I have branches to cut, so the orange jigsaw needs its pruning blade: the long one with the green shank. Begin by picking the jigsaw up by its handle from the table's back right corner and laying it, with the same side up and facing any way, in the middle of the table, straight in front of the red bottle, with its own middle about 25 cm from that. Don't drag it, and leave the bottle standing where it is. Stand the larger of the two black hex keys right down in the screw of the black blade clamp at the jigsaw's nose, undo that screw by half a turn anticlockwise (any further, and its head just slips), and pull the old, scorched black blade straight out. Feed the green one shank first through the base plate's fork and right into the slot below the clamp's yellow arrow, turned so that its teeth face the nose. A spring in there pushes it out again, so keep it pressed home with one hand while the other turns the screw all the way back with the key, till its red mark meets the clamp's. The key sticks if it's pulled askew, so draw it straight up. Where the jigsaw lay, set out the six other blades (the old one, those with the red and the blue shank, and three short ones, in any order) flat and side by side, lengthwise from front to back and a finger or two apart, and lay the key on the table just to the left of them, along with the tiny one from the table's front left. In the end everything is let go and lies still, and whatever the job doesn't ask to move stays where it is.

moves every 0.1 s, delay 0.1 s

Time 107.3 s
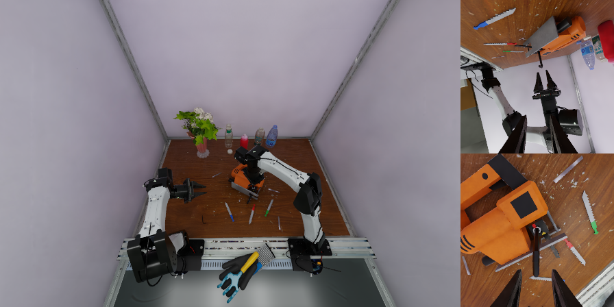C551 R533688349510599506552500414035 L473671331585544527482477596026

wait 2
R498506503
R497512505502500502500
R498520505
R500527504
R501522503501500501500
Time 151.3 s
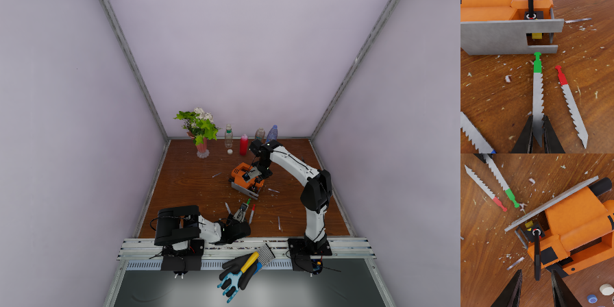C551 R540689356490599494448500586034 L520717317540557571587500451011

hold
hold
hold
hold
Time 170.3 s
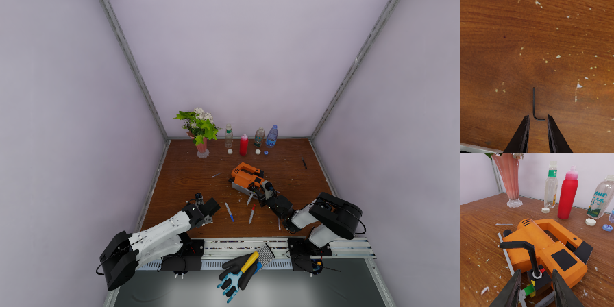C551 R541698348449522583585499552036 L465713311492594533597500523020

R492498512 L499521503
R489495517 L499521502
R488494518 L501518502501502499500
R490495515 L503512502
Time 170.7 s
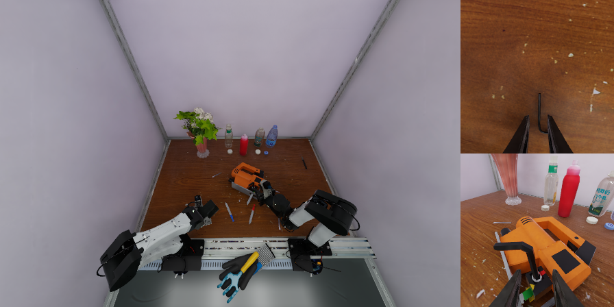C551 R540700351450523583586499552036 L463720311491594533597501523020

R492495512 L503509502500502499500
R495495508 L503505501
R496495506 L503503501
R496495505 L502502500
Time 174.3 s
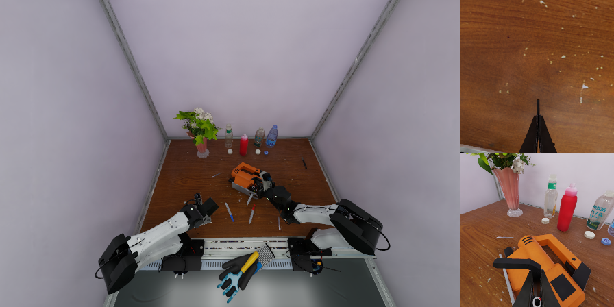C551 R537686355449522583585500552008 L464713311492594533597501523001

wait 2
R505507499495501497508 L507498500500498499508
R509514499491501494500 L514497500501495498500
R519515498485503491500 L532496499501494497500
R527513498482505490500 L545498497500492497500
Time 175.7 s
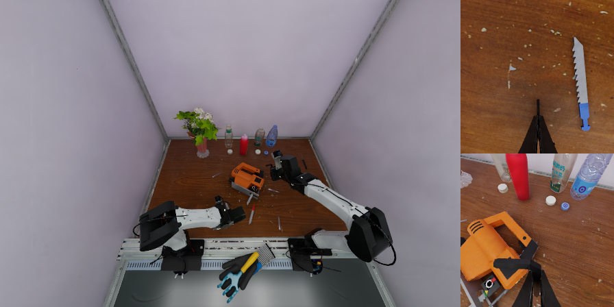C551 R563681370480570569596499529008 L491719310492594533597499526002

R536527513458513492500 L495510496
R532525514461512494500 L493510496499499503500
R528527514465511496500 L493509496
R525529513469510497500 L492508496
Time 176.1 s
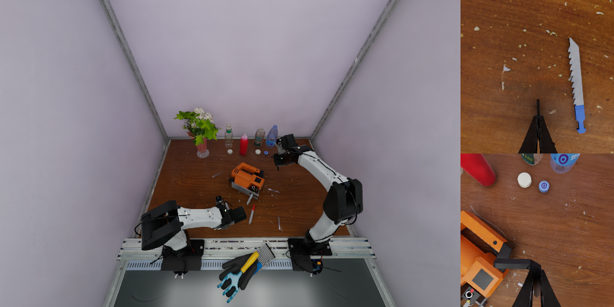C551 R574685385494590544599500515008 L492719310493594533596498527002

R522537513473508497500 L492508495499499503500
R521543514476507498500 L491508495499499503500
R519551515479506498500 L493507496
R519555517482505499500 L496504498
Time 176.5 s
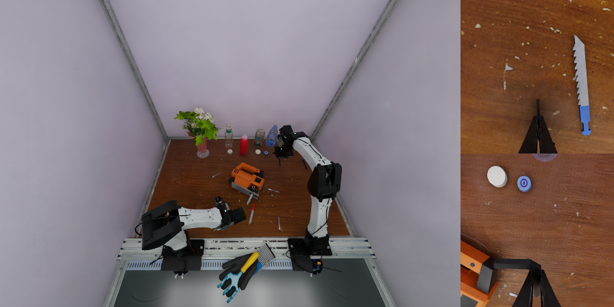C551 R580693398499596527600500507008 L491720310491594533596500527002

R516554515485504499500 L499502499
R514551513487503500500
R509543506489502500500
R505537501491501500500
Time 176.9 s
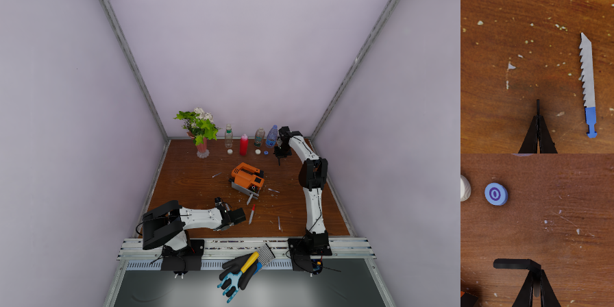C551 R586709408500598519600499501008 L490721309490594533596500528002

R502531493492500500500
R500528490493500500500
R499524489494500500500
R500526488493500500500
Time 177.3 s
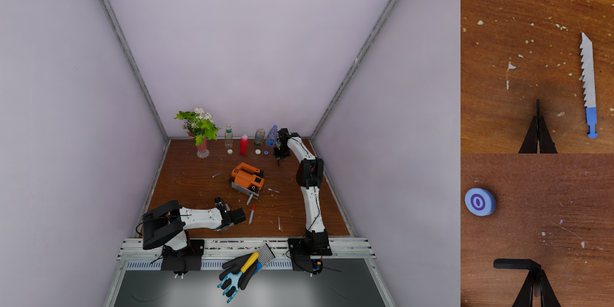C551 R587715411500599517600500501008 L490721309490594533596500528002

R500524486492500500500
R500521486493500499500
R500520486492500499500
R500520485492500499500
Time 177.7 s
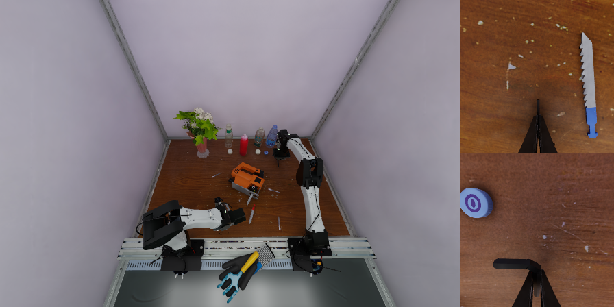C551 R587717411500599517600500501008 L490721309490594533596500528002

R500517486493500499500
R500516486493500499500
R500516486493500499500
R500516486493500499500
R500515486493500499500
R500514487493500499500
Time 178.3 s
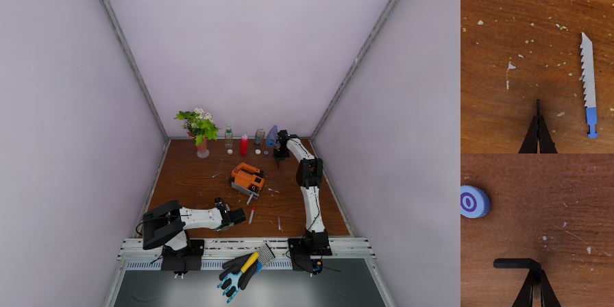C551 R587718411500599516600500501008 L490721309490594533596500528002

R500511488494500499500
R500509490495500500500
R500508491495500500500
R500504495
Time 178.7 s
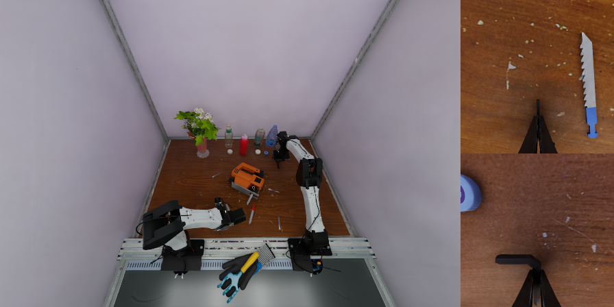C551 R587721408500599513600500501008 L490721309490594533596500528002

hold
R500497502
R499495504
R499495504
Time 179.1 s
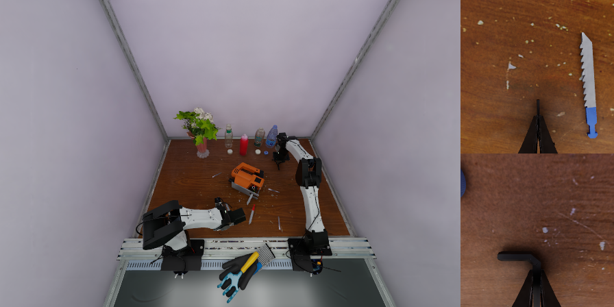C551 R587723406501600509600499501008 L490721309490594533596500528002

R499495504
R500495504
R500495504
R499495505
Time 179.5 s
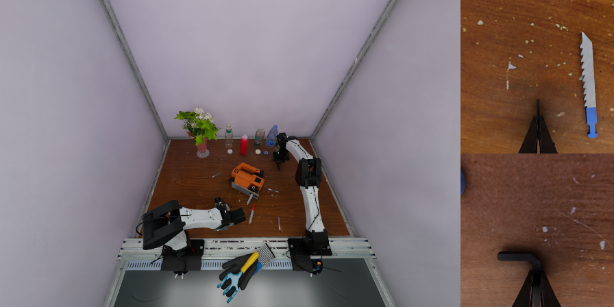C551 R587723406501600509600499501008 L490721309490594533596500528002

R499495505
R499496504
R500498503
R499498502
R499498501
R499499501
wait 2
R500499500501500500517 L500500500500500500514
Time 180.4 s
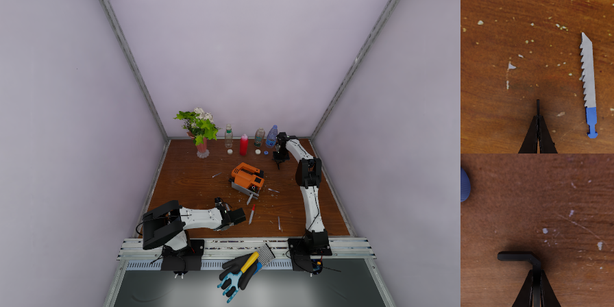C551 R587722407501600510600499501008 L490721309490594533596500528002

R500499500501500500517 L499500500500500500514
R500499500501500500510 L500500500500500500509
R500497500
R500496500
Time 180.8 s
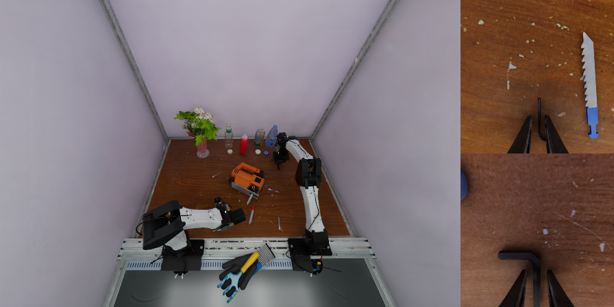C551 R587723407501600510600499501024 L490721309490594533596501528015

R500496500
R501492499500500500500 L498495500500500501500
R501488497 L497491499
R501481497499500500500 L497485499499501501500
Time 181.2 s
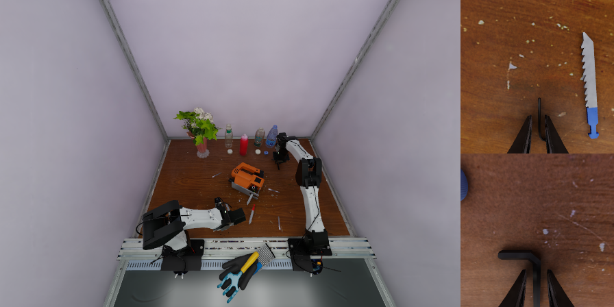C551 R587723407501600510600499501024 L490721309490594532596501528015

R500475498 L499479500
R499470501 L502476502500503499500
R499471503502498500500 L502477503500505499500
R498477499502495500500 L497481507499512500506
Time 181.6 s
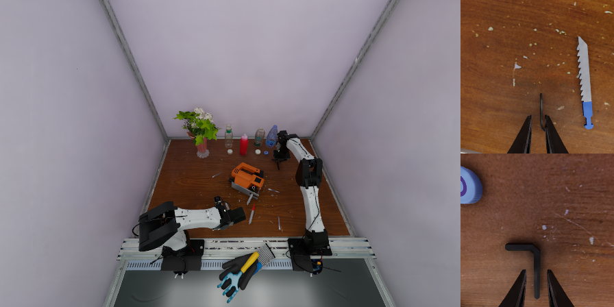C551 R587717408500599511600499501024 L489717309490594533597501526015

R497484495502491500500 L493483511499519501506
R495485487504485500500 L489483521499528500506
R493483483506479501500 L486486526499536501500
R489482478509472501500 L486489533499542500500
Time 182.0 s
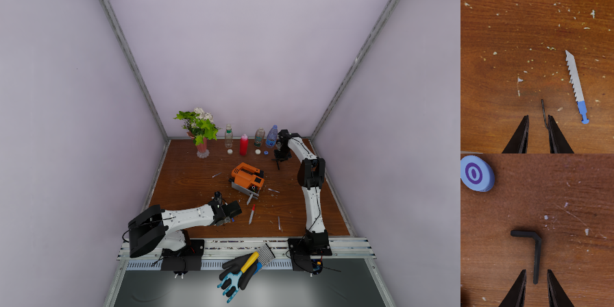C551 R587714403500599510600500509024 L486712314495594535599502511022

R485481479512466502500 L493491538500547499500
R481485470513458504500 L500492545501550498500
R478488465513453505500 L505493550502553497500
R476492456513448506500 L510493560502554496500
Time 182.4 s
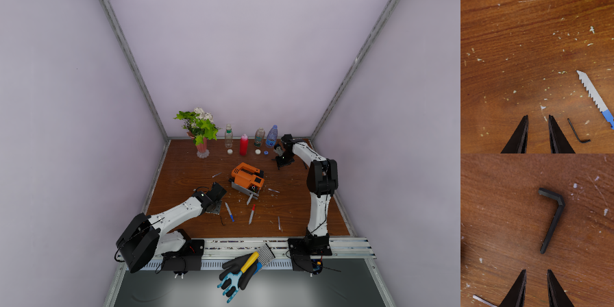C551 R585710390493599514592501539024 L477711326503595531597504477023

R475494451514445507500 L515490570503555494500
R474499447513447508500 L518489579505551492500
R475501447511450508500 L518490581505548492500
R477504455509459508500 L516493579505540492500
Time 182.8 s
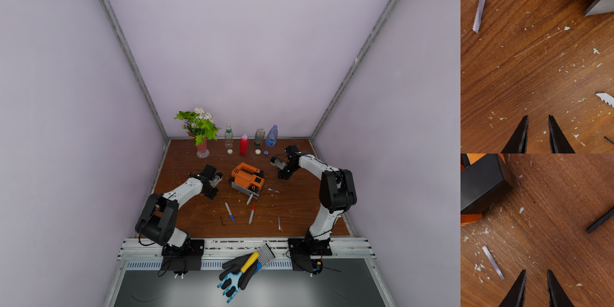C551 R580710370479597515564502577024 L475712347514596522579502439023

R480507460507467507500 L514495576504533493500
R484507471504478505500 L512496563503524493500
R488505479502485504500 L511497553502517494500
R490501491502491503500 L509496537501512494500
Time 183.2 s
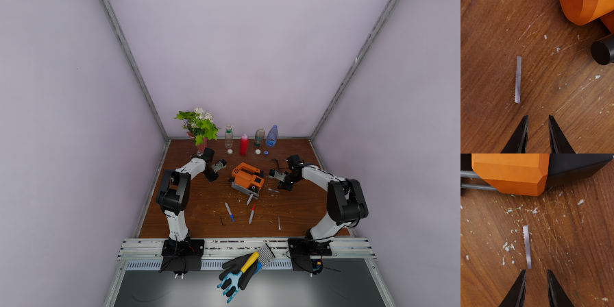C551 R576713356471595511539501592024 L477713373522596520559503419023

R493500497501495503500 L508495528501508494500
R494499499501496502500 L506495515501505494500
R494500499500497502500 L505494508500503494500
R495500498500498502500 L505494504500502494500
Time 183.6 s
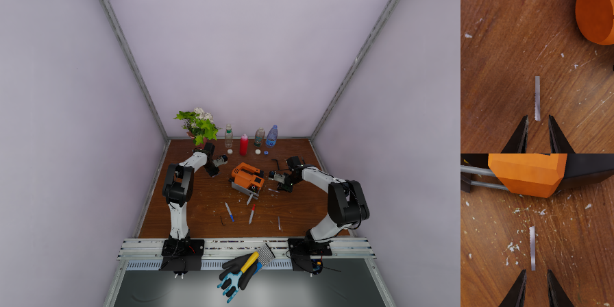C551 R575713355469594512535499594024 L478714380523595519553504416023

R495500498499498502500 L505494505501502493500
R496500498 L505494506501501493500
R497500499 L505494507501501493500
R498500499 L505495506501501494500
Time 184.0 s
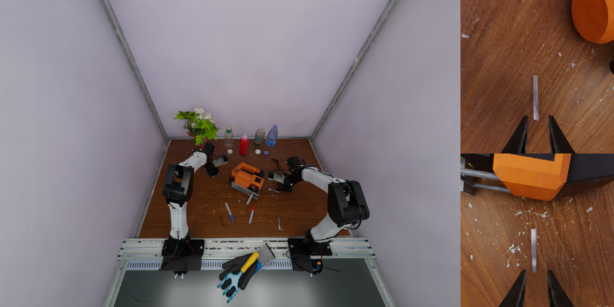C551 R574713355468594512533500594024 L478713380525595518553502415023

L505496505501501496500
L504498502
L502499501
hold
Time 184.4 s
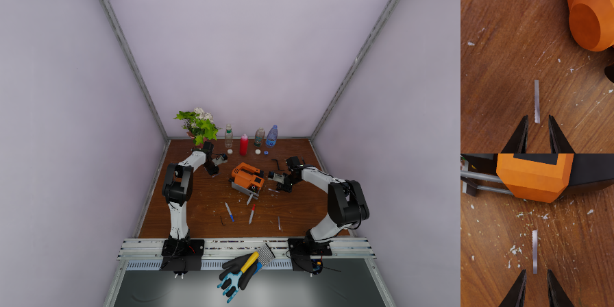C551 R574713355467594511533500594024 L479712381529594518552500415023

hold
hold
R498503504503500504500 L498505502501500501500
R495506507505499508500 L498509503502500501500
R495515505506499510500 L496517502
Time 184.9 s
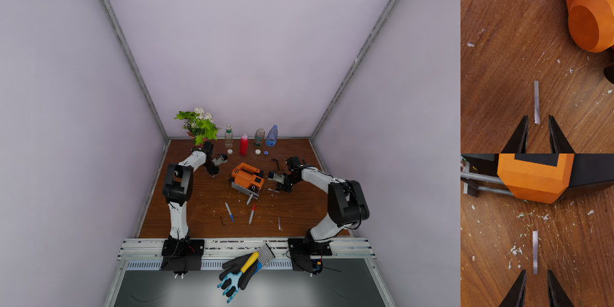C551 R573713355466593512532500595024 L479712382529594518552500414023

R496524502505500511500 L495524500
R500526499503501508500 L494528497
R502524500501501504500 L495526497
R502517502 L496519498500499501500
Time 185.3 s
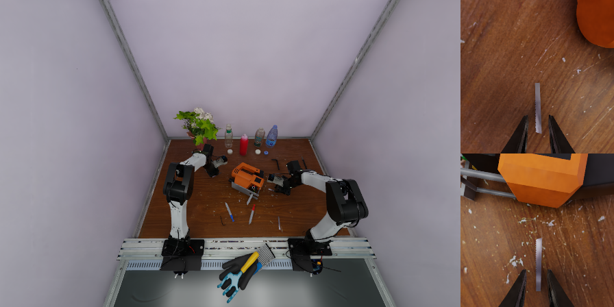C551 R571719354458590513531500595024 L479718382529594518552501414023

R503513501 L497514499
R504510499 L497509498
R504508498 L497508497
R504507498 L496507497
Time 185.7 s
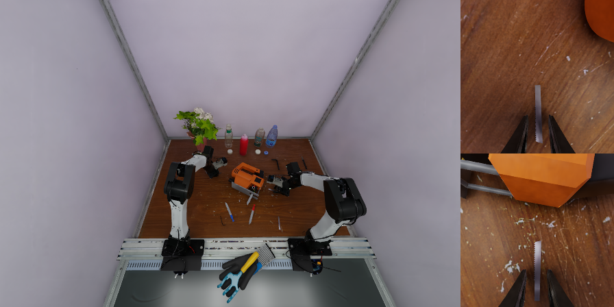C551 R571721355457589515531499595024 L479721382529594519552501414023

R504507497 L497506497
R504507497498502501495 L496506496498499501495
R504505497498502500495 L496506496498499501495
R502503499499501500492 L496506496498499501492
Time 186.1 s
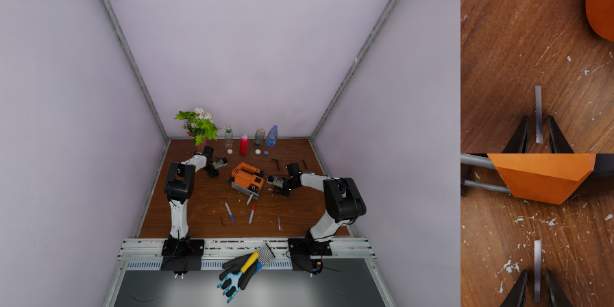C551 R572722355457589515532500595021 L479721382529594519552502414020

R501502499499500500492 L497504496499500501492
R501502499499500500493 L499502498499500501493
R501502499499500499494 L499501499500500501494
R502502499500500499495 L500501498499500501495
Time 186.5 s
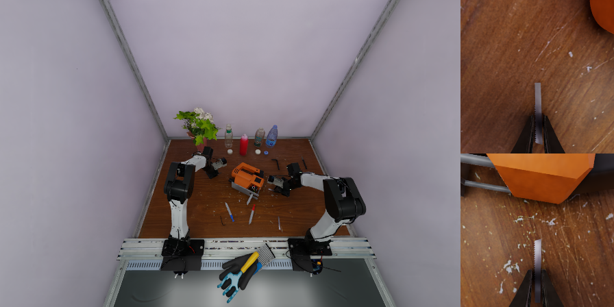C551 R572722355456588515532500595010 L478722381529594519552501415009

R502502500500500499495 L500501499499500501495
R502502499500500498495 L500501498499500501495
R502501499 L500501499500500501495
R502501500 L500500500500500500495
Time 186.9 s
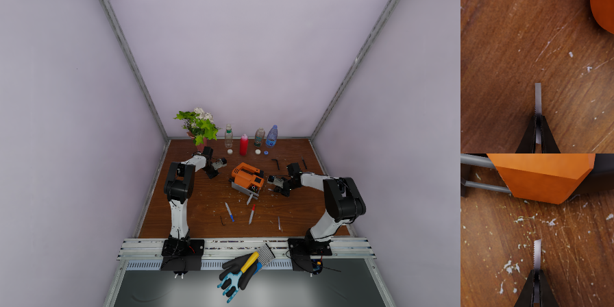C551 R572722355455588515532501595006 L478722381529594519552501415005

R502493497498500498506 L499492497499500501506
R502484494497500498500 L499483495498500501500
R502474498499500499500 L499473497
R501464502501500499500 L500464500501500500500
R499466506503500501500 L502466504503500499500
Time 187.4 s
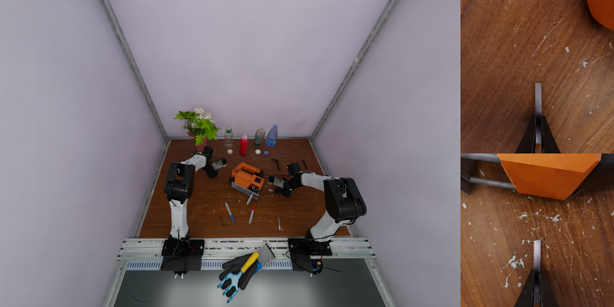C551 R572721353457590512532503595006 L477721380528595515552498415006

R498473507504500501500 L502470505505500499500
R498483504 L503475506505500499500
R498486503 L503477507505500498500
R498486505503500502500 L503477508505500498500
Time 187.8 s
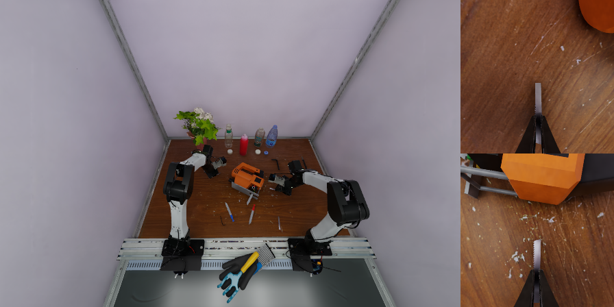C551 R573717354458590513532502595006 L477719379527595514552498415006

R497485505503500502500 L503477509506501498500
R497486506503500502500 L504479508506501498500
R497489505503500502500 L503486505504501498500
R498494503 L502495502
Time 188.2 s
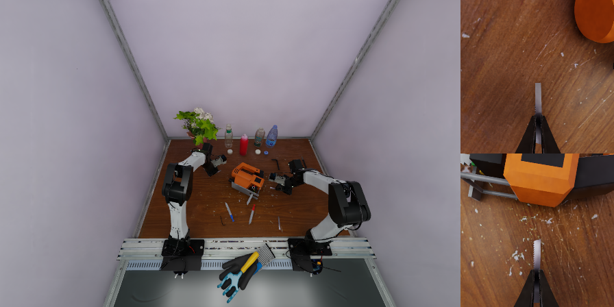C551 R573714355458590514532500595006 L477714381528594518552501415006

R498498500
L502502500
L502502500
L502502500
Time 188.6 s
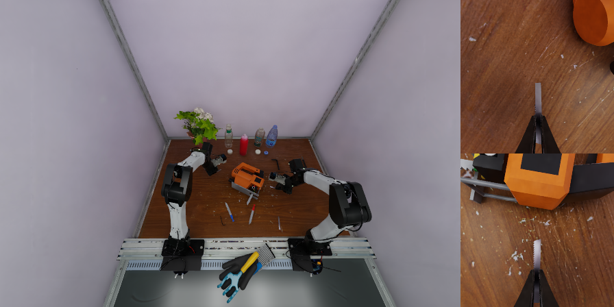C551 R572713355457589515532500595006 L477713381528594519552502415006

L501502500
L501502500
L500502500
L500502500
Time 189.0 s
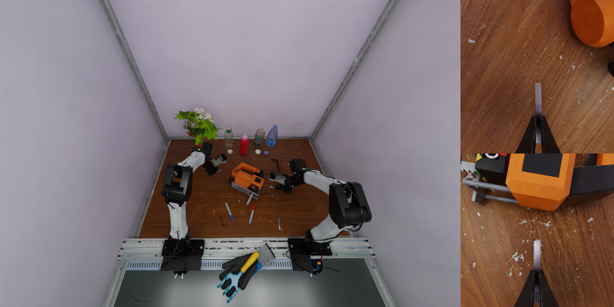C551 R572713355456589515532500595006 L478713381529594519552501414006

L500502500
L500502500
R506499506500505500490 L501497496499493501490
R512498511499510499495 L502492492498488501494
R524495523499520499496 L506481481498477501495
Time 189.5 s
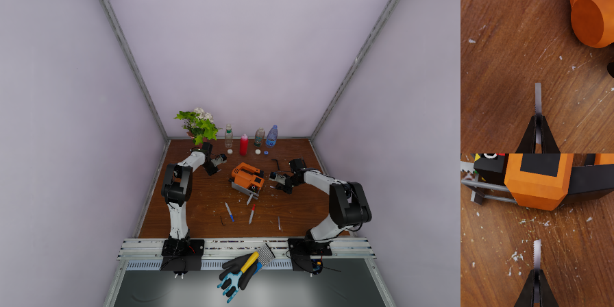C551 R573713355457589516534500594006 L478713381529594519553500415005

R534495532498527499496 L510469470498469502495
R549497543498537499496 L517461459499460502495
R559500550497543498496 L519459455500453501495
R564504555497547498496 L518473449500447501495
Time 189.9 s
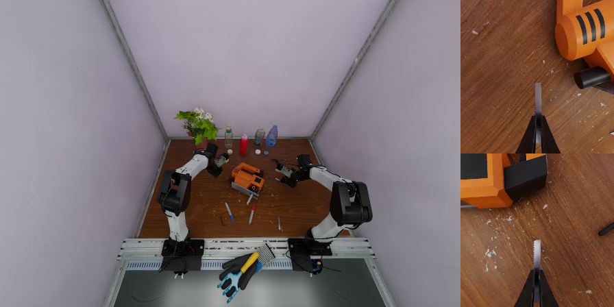C551 R584709366461588528558500581006 L485703372524594524572499431005

R566505558498549498496 L515485447499444502495
R566508558498548498496 L513498448499443502495
R566510557498548498496 L512503450500443502495
R563513554499542498496 L511511453501446502495
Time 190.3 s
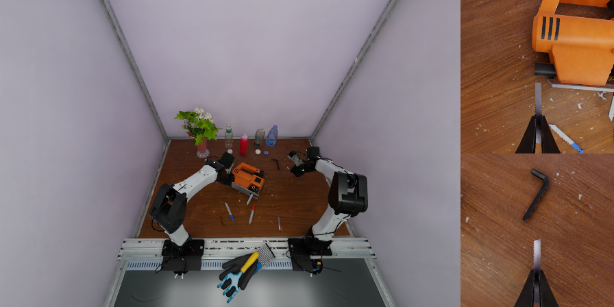C551 R603708384477589540588502547006 L497696354513594531594497467005

R560516551499538498496 L510515456502450501495
R553520544500529498496 L509525461503456501495
R546523538500523497496 L508534465503462502495
R534526527500516497496 L505544471502471504495
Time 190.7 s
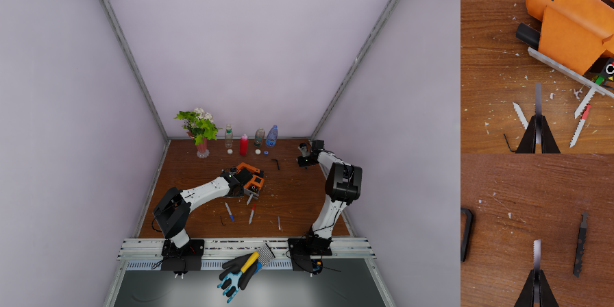C551 R620711400492589546599502514006 L508700338504595532600494504005

R525526521500511497496 L504548476503477505495
R516524513500507497496 L500543485504483504495
R511522509500504497496 L498537491505488504495
R509518505500503497496 L494528498505492504495
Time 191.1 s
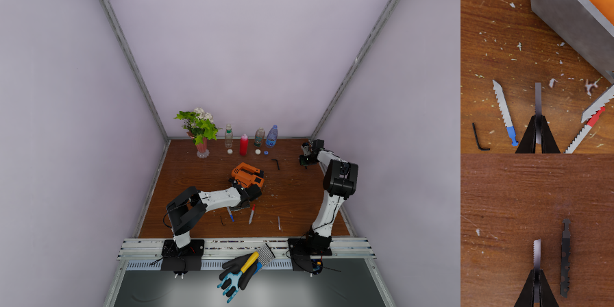C551 R626717405496589545600502505006 L513714328496596528598498522005

R508515504500503497496 L492521502506495504495
R507513504500503497496 L489515503505496505495
R507513503500503497496 L487512503505497505495
R507513503500503497496 L487509503505498506495
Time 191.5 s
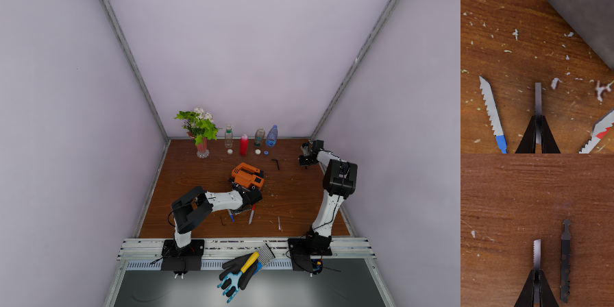C551 R626718406496589546600502505006 L514719327496596529597497525005

R506513502500502497496 L487508502504498506495
R506513502499502497496 L487506502504498506495
R506513501499502497496 L487507502504498507495
R505512500499502497496 L487506502504498506495
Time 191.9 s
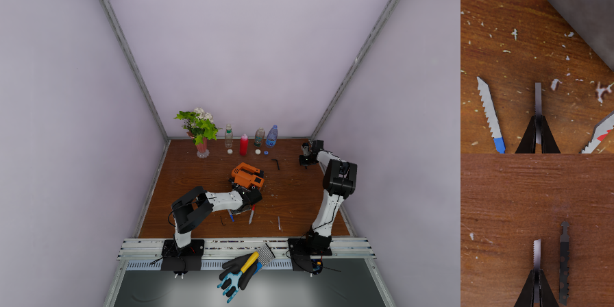C551 R627719406497589546600501504006 L514720327496596529597496526005

R504507500 L487506502504498506495
R502503500 L488505502504498506495
R500503498 L492503502503499504495
R499504497 L495501501502499503495
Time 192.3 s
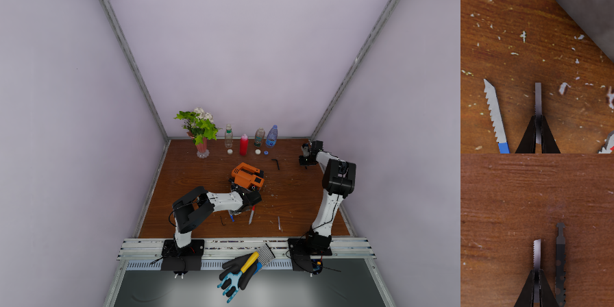C551 R628720407500589547600499503006 L511721327492595531596499527005

R498503497 L497500500
R498501498
hold
hold
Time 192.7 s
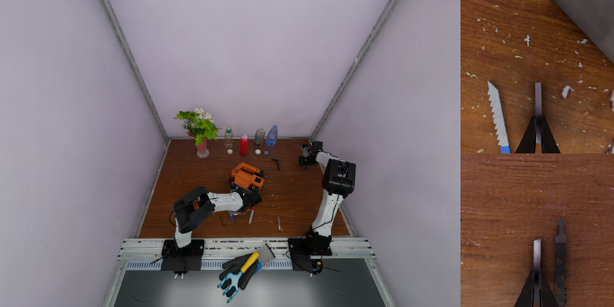C551 R628721406500589546600499503006 L511721328490594533596500528005

hold
hold
hold
hold
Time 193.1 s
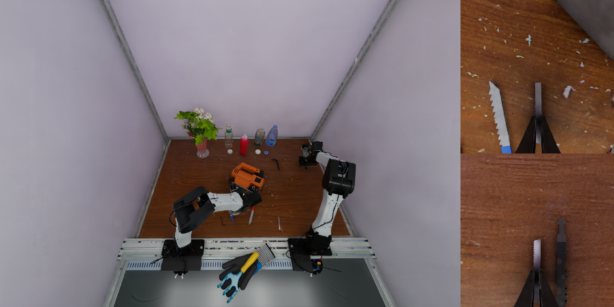C551 R628721406500589546600499503006 L510721328489594533596501528005

hold
hold
R499500500500500501514 L501500500499501499514
R499500500500500501514 L501500500499501499514
R499500500500500501511 L501500500499501499511
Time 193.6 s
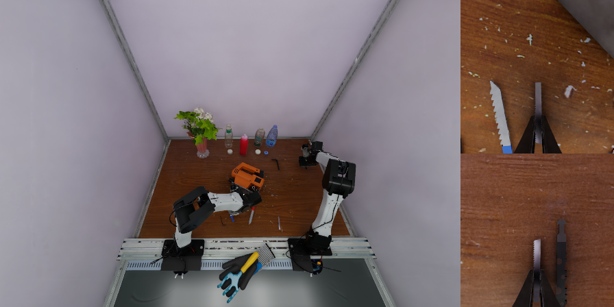C551 R628721406500589546600499502013 L510721327489594533596501528012

hold
hold
hold
R499496499 L500496499
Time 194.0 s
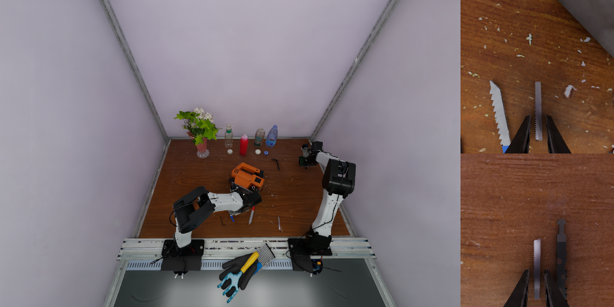C551 R628721406500589546600499502019 L510721327489594532596501527018

R499493498499500501500 L499491499499500500500
R499487498 L498485499
R500481499 L499479500
R500474502 L499473501501501500500
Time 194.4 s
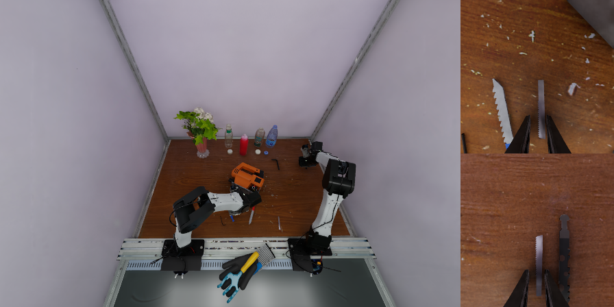C551 R628722405499590543600500502019 L509721326488594531596504527018

R501468505503500499500 L498470503502502499500
R496465496505501498500 L488463504503506500509
R490464487505502498500 L478458505504509501509
R480465467504503498506 L460451509506514501508
